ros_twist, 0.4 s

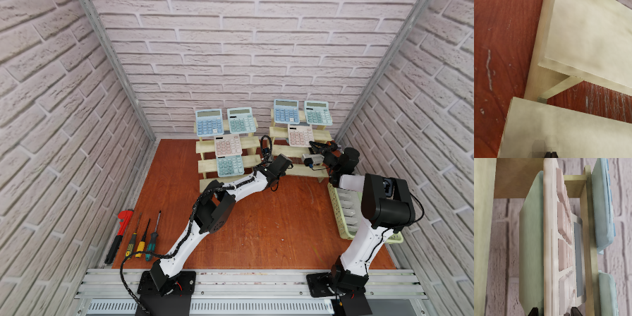R 538 -299 179, 85 53 -3, 5 -1 100, 20. L 471 -128 79, 74 -24 -64, 7 -91 41, 0. Camera -48 60 799, 63 0 -78, 0 -100 1

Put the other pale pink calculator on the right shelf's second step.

right_twist: {linear: {x: 0.000, y: -0.001, z: -0.001}, angular: {x: 0.00, y: 0.00, z: 0.00}}
right_gripper: {position: 0.000}
left_twist: {linear: {x: 0.000, y: 0.000, z: 0.000}, angular: {x: 0.00, y: 0.00, z: 0.00}}
left_gripper: {position: 0.000}
